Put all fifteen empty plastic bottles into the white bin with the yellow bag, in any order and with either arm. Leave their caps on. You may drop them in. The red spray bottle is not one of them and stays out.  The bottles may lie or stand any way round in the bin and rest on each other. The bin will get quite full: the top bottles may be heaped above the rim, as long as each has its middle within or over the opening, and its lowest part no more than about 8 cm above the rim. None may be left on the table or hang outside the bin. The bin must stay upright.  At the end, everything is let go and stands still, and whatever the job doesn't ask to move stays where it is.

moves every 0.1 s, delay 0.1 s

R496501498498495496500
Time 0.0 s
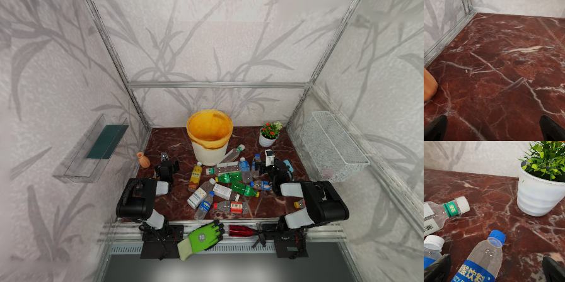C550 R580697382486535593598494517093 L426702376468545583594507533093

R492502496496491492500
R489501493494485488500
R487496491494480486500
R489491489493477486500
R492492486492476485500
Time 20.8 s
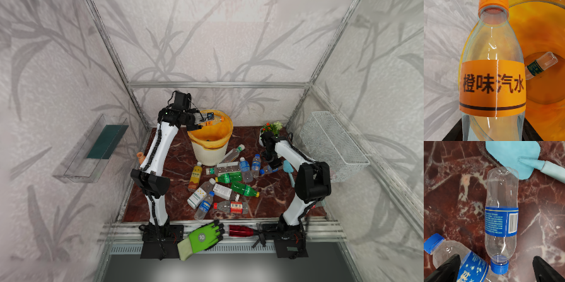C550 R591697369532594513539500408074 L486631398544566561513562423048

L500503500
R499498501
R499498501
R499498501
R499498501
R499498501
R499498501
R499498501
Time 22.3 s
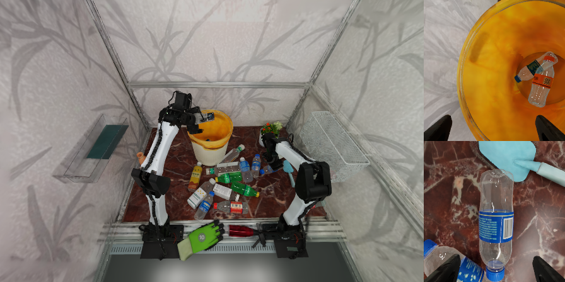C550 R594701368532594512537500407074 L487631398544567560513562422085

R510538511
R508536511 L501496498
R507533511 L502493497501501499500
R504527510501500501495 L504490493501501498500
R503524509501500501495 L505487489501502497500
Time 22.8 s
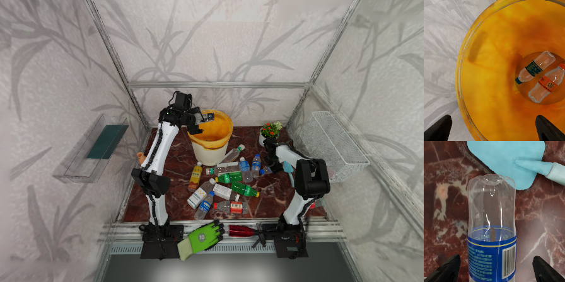C550 R598711370532594512536500407072 L487632398544567560513561422085

R501518507500500501492 L507485483501503497500
R501514504500500501492 L508485479500503497500
R500511503500500501492 L508488474499504497500
R500510502499500501492 L509493473497504497500
R500509501499500501492 L509498471495504498500
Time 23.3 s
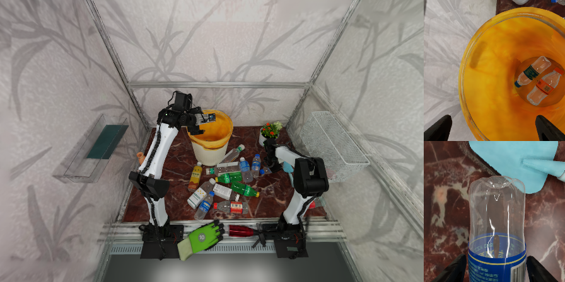C550 R599714371532594513536501407058 L489628391548565559511562422085

R500509501498500501492 L510500471495504498500
R499508501499500501492 L510503470494505498500
R499506500499500501492 L509505469493505498500
R498494500500500501492 L509505470493505499500
R497484500500499501492 L510508469493505499500
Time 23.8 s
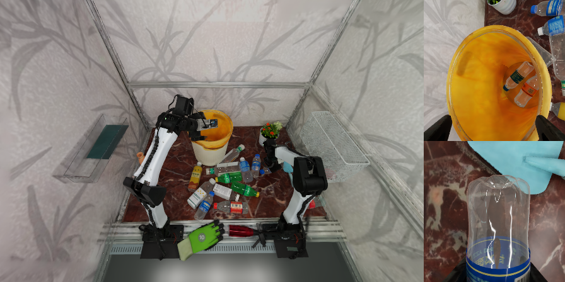C550 R599716371532594512536500407047 L493628381552568553506558419085

R496470500500499501492 L511510469493505500500
R495457501501499501495 L510512469492505500500
R491446502502494499506 L510512470493506500500
R487441501502489498500 L509513471492506501500
R484440499501482495500 L509515471492506502500
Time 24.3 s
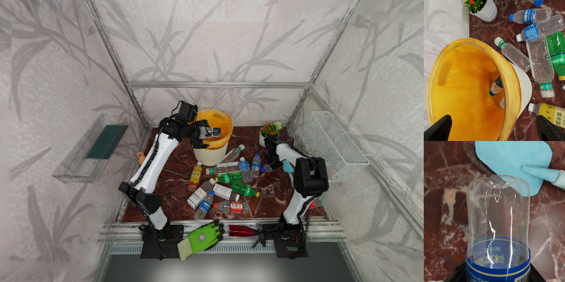C550 R598706372532594513539500408046 L497633370554572543498552415085

R481442500500477493500 L510515472492506502500
R482444501501475491500 L509517472492506502500
R484443502502474490500 L508517473492506502500
R485443505503473490500 L507517474493505503500
R484441507505473490500 L507518475493505503500
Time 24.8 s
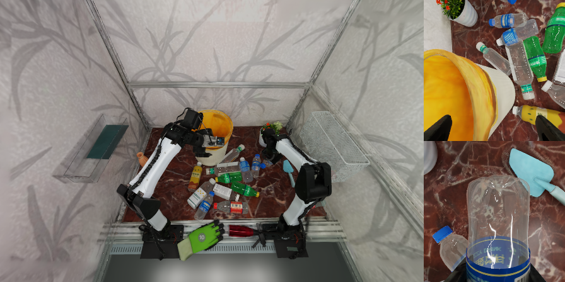C550 R591690374532592523564497424046 L501639361555577534490546412085

R484442510506473490500 L507519477493505504495
R483442510507473489500 L506519479492505504495
R482443512508473489500 L505520481492504504492
R481443513509473489500 L504522481492504504492
R480443514510473490500 L504523481492504505492
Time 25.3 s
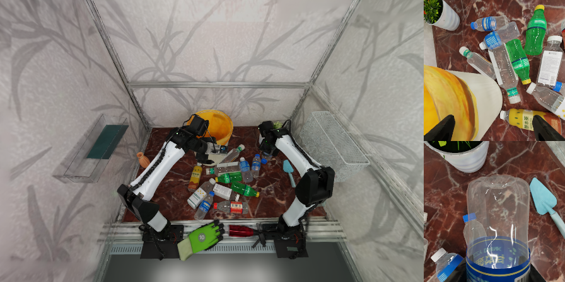C550 R584675380530588537586492449046 L505647354553581524482539409075

R479443515511473490500 L504521482493504504495
R477443516512473490500 L503520483493504504500
R475443517513473490500 L502522484493503505500
R472444518514474490500 L503521485493503504500
R470445520516474491500 L503522486493503504500
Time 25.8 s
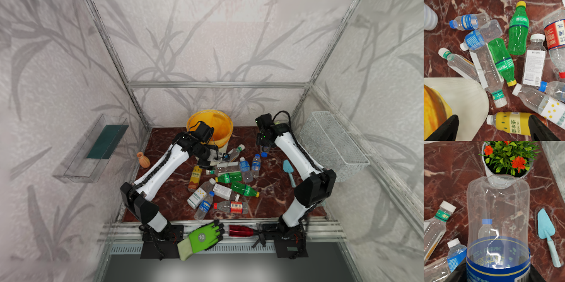C550 R575661386523582552597485480046 L507655348549586515476530408070

R467447522516475491500 L503523488493502504500
R465449523517475491500 L504523490494502504500
R462449523517475491500 L504523490494502504500
R460453524517475490500 L504525491493502504500
R458456523517475490500 L503526492493501505500
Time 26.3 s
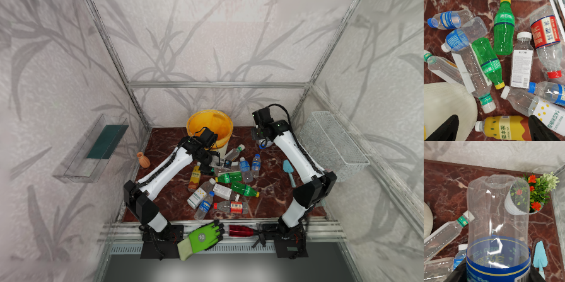C550 R564648393513573567596475509046 L508663344546588508471524407070

R456457522518475491500 L504527493493501505500
R455456521518476491500 L504529493493501505500
R452453520519476492500 L504532494492501506500
R450452520520476492500 L503532495492501506500
R449453517520475493500 L503531495492500506500
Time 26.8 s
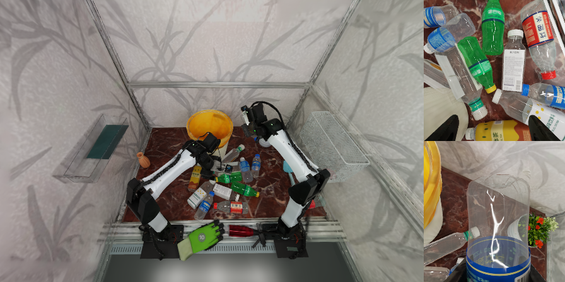C550 R550641399502563577585458533046 L509670341542591503468518407070

R449454516521475493500 L502531494493500505500
R448453516521476493500 L502530494493500505500
R446452515522476493500 L502530494493500505500
R445451515523476493500 L502529495493500505500
R445453512523476494500 L501529495493500505500
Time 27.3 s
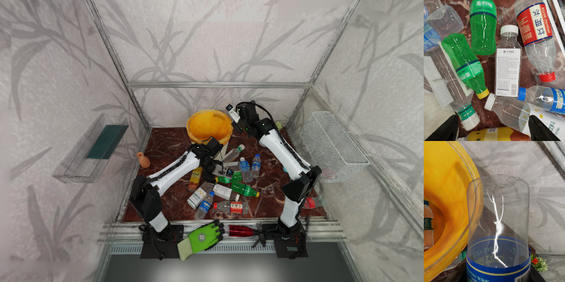C550 R533634405487553584565441548046 L509679339539592498466513407070

R445453512523476494500 L501529495493500505500
R444455511522477495500 L501528495493500505500
R443458511522478496500 L501528494493500505500
R443464510521479497500 L500526494493500505500
R445468508520480499500 L500525494493500505500
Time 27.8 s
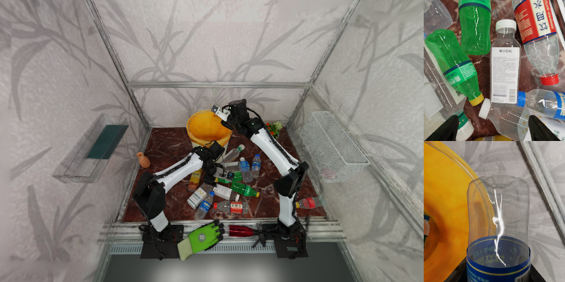C550 R515631412471543585542426552046 L510686339537593495465509407070

R458467505517485502500 L499520494494500504500
R463468503515487504500 L499519494494499504500
R466467502514489506500 L498517494494499504500
R467467502513490507500 L498517494494499504500
R471469500512491508500 L498517494494500504500
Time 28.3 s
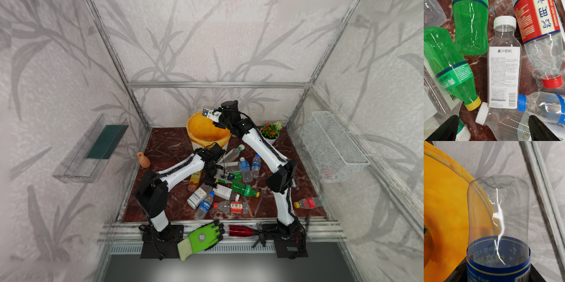C550 R504633415462539584530420552046 L511689339536593494465508407070

R474472499511491508500 L498517493493500505500
R478472498510492508500 L498517493493500505500
R479473499510493508500 L498517493494500504500
R481475498508494508500 L497514493494500504500
R482477498508494508500 L497513493494500504500
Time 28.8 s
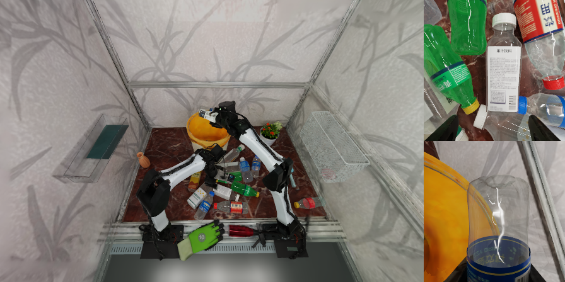C550 R499634417457537582528419551046 L511691339535593493464506407070

R483477498507495508500 L497513494494499504500
R484475498508495509500 L497513494494500504500
R483479499507495508500 L497514493494500504500
R484478498507495508500 L497513493494500504500
R486479498507496507500 L497513493494500504500
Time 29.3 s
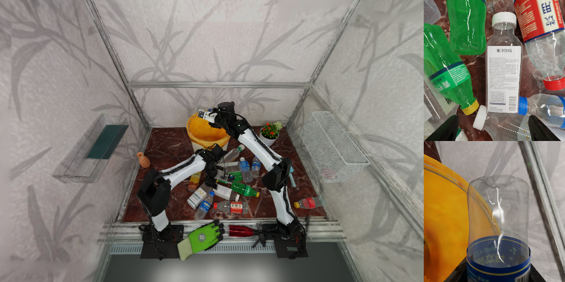C550 R498635417455537581527419552046 L511692339535593493464506407070

R487477497507496507500 L497512493494500504500
R488476497507496507500 L497512493494500504500
R489476496506497507500 L497510493495499503500
R489477496506497507500 L497505494496499502500
R490478497506497507500 L497502495497499501500
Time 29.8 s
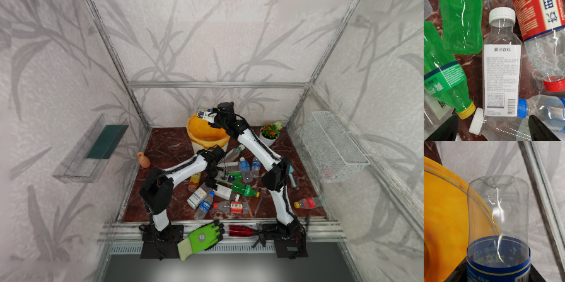C550 R496635418454535581528418551046 L510695338532594489464502407070

R492481497505498506500 L499500497
R495485498504499505500 L499500498
R499490499502500503500
R501493499
R502496499
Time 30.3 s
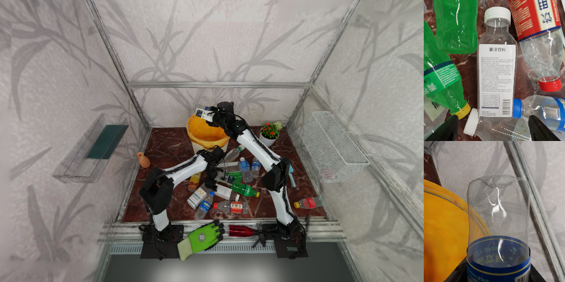C550 R494631417450529582530418548046 L510695337532594488465500406070

R502497499
R502497499
R502497499
R502497499
R502497499
R502497499
R502497499
R502497499
R502497499
R502497499
R502497499500500500538 L505506499501502500500
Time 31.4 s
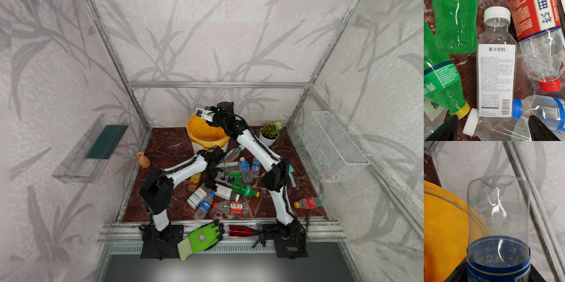C550 R494631417450529582531418548046 L510695337532594488465500406070

R502497499500500500538 L510512497501504500500
R502497499500500500522 L515522495501504500500
R502498499 L517529495501504500500
R502499499 L517533497
L517534500
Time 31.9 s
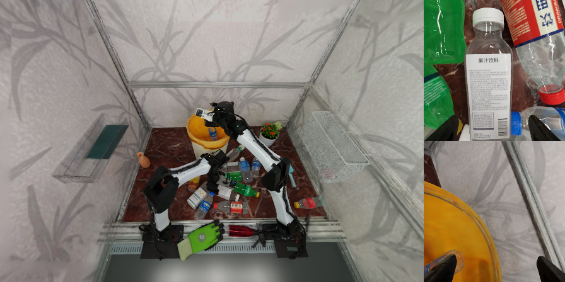C550 R494630417450529582531418548083 L513704333529594484461497408070

R504499498499501500500 L517530503503500498500
R506500497498501501500 L516526504504499498500
R511500495496501502500 L514520505504499498495
R514503494494502502500 L512516505504499498495
R516507492492502502500 L509510506504499498492
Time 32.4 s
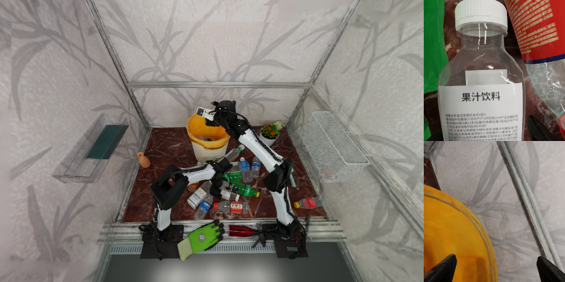C550 R496626415450528582533419548083 L517714331530594484460497408066

R520510493491503503500 L506506506503499499492
R525514493489504503500 L504503506503500499492
R527515493488505504500 L503502505502500500492
R528514491487505505500 L503502504502500500492
R529515489486506506500 L502502504502500500492
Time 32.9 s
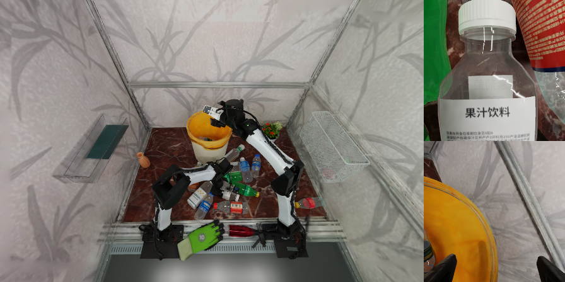C550 R506624409452533582542427554083 L518715332531594485461498408051

R531517488486506507500 L502501504502500500492
R532518488485507507500 L502501504502500500495
R532521488484507508500 L501492504502500500495
R533522488484508508500 L500484504502500500506
R533526487483509508500 L499470504502499501500
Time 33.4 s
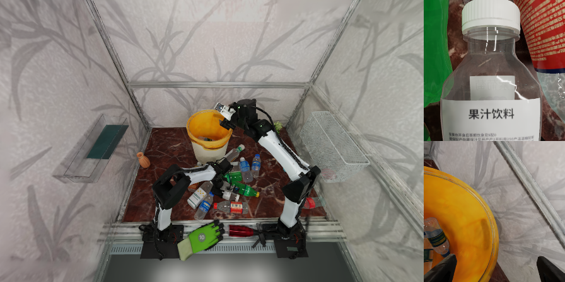C550 R519623404456538581553438558083 L518715333531594486461499408050

R533527487483509508500 L498457503
R533529487482510508500 L495447504502498499500
R533532487482511509500 L492441504503498498500
R533535487481511509500 L488439506504497497500
R532538488480512509500 L486440508505496497500
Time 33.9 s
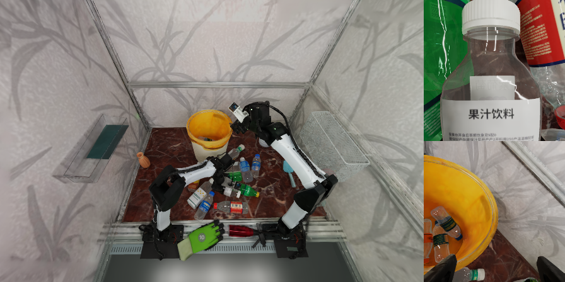C550 R535627396462547580569457558083 L519699335532594490462503408050

R531539489480512508495 L483443511507496497500
R529542489480513508495 L483444511508496497500
R528546488479513508492 L483443512510496497500
R527548489479513508495 L483443513511496496500
R527549490479514507500 L482442514513496496500
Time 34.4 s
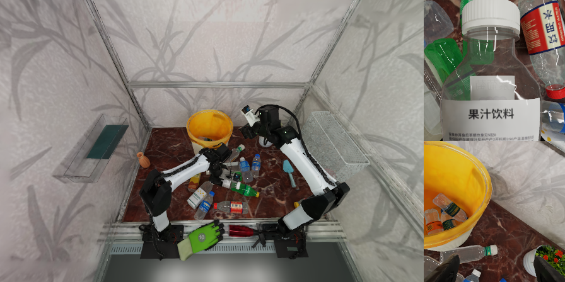C550 R546635391469556576581474552074 L516684340535594500467512406050

R526550490479514507500 L482443514514496495500
R524551490479514507500 L482443515515497495500
R524552489478515507500 L482443515516497495500
R523552490478515506500 L482443516517496495500
R522552489479515506500 L482443516518496494500
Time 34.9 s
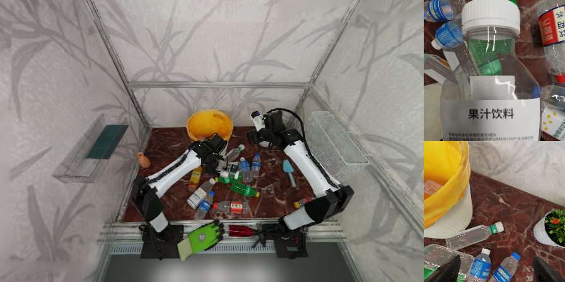C550 R556647387477568569592492539074 L511667346539591516472528408050

R521554489479515505500 L482442517518496494500
R520555489478515505500 L482441519518495494500
R519553489478515505500 L482441520519495494500
R519554490478515504500 L481442520519494494500
R517559490477514503500 L480444521519494494500
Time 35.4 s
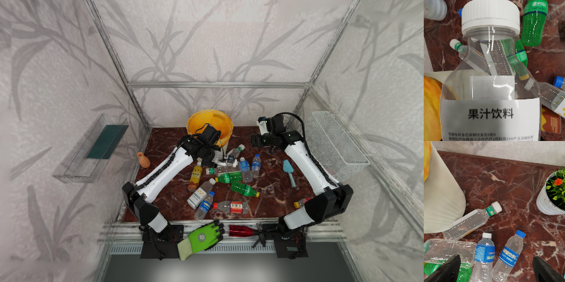C550 R564658383483578561598505521074 L507650354541584535480546413050

R516563491476514503500 L481442523519494494500
R515565491475514502500 L482444527518493494500
R515564490476513502500 L483446530518492495500
R514561489477513502500 L484454535516492496500
R513559488477512501500 L485464540513492497500
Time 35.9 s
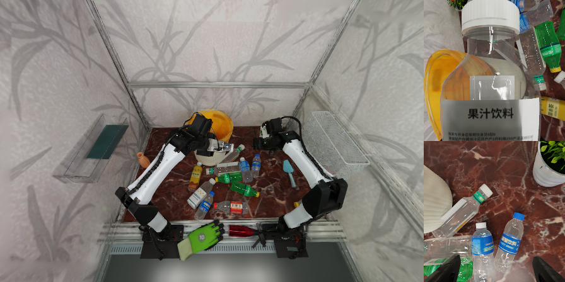C550 R569670381488587548599512502074 L502633364542573553490562422050

R512556488478512501500 L486473544511492498500
R511556488478511501500 L487476546510492498500
R511554487478511500500 L488479546510492498500
R511552486479510500500 L488480545510492498500
R508545486482507499500 L490482532509495498500
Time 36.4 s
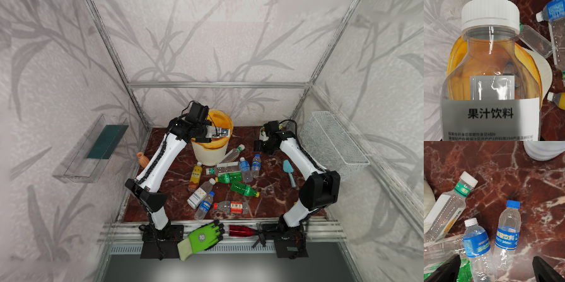C550 R572681380492593537598514486074 L498631381536571561498566425050

R508540486483505499500 L491482529509496497500
R507539486484504499500 L492482527509496497500
R507540486484504499500 L493480529509496496500
R506537487485503499500 L495481525509497497500
R506537486485503499500 L495483521508497497500
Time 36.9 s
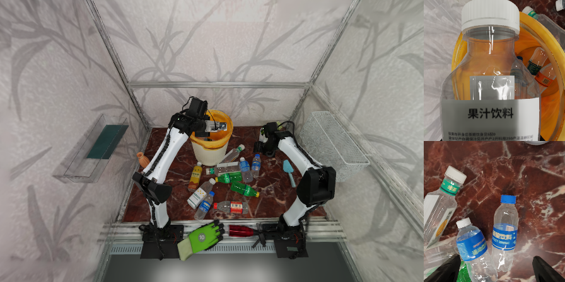C550 R573685380493594532597514480074 L496632390532570564501567426050

R506537485484503499500 L494483517508498497500
R506538485484503499500 L494481517508497496500
R506535485485502499500 L494480514508498496500
R505532486486502499500 L495480514508498496500
R505531486487501498500 L496482513507498496500
